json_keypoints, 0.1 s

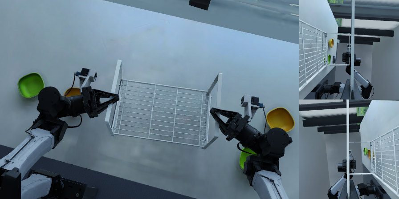R 339 -143 222, 40 92 -2, -6 1 -100, 4. L 306 156 227, 44 -90 -3, 7 0 100, 4. Camera 59 -15 1057, 31 8 -95, 25 -97 0
{"right": {"points": [290.6, -253.2, 224.2, 339.6, -143.4, 233.6, 338.1, -143.3, 210.0]}, "left": {"points": [253.4, 264.0, 230.4, 307.0, 156.3, 238.4, 305.4, 156.3, 214.8]}}

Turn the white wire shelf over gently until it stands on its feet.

{"right": {"points": [302.1, -251.4, 242.4, 351.8, -142.1, 233.8, 345.1, -142.3, 215.0]}, "left": {"points": [273.1, 266.2, 245.5, 324.4, 157.5, 239.2, 317.6, 157.2, 220.4]}}
